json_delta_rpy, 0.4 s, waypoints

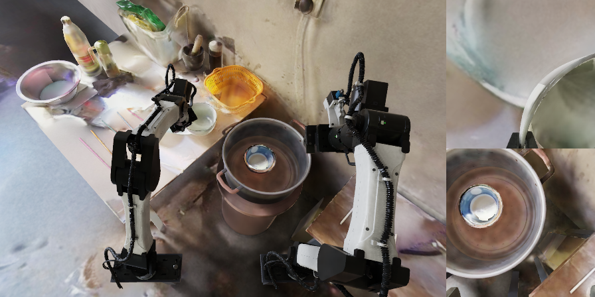R 277 -269 313, 47 2 -88, 4 -100 -1, 94. L 501 151 87, 41 4 -91, 49 -85 19, 4. Camera -90 10 877, 52 -1 -86, 0 -100 2

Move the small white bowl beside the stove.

{"right": {"position": {"x": 0.0, "y": 0.0, "z": 0.1}}, "left": {"position": {"x": 8.4, "y": -4.7, "z": -8.5}, "rotation": {"roll": -1.1, "pitch": -0.7, "yaw": -0.5}, "grip": 0.00}}
